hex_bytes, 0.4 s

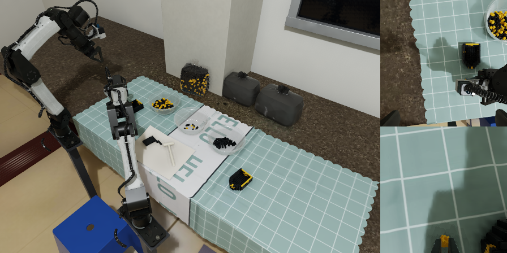R -383 885 1059, -35 84 43, 75 -3 67, 7. L -443 611 1126, 33 89 31, 71 -2 -70, 94. Camera 921, 0 69 73, 100 0 0

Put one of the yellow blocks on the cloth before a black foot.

7CA81E8487DF7DE813FAD800800800800800800000
